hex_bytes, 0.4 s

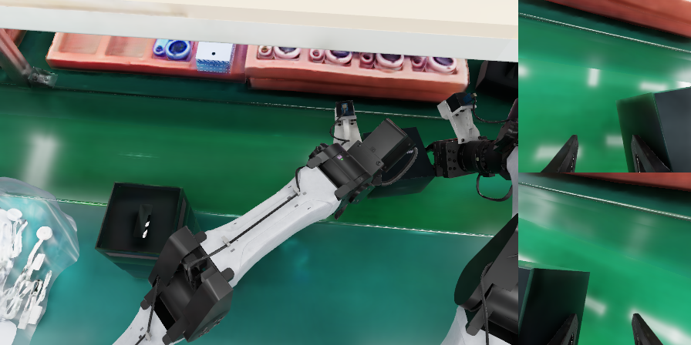R 344 691 392, -38 80 47, 92 26 29, 52. L 173 672 370, 18 78 61, 98 -21 -2, 51. Camera 769, 0 89 46, 100 0 0

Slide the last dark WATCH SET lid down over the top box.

89D5AD6AF8408498257288957BC60A7B77EB85575C
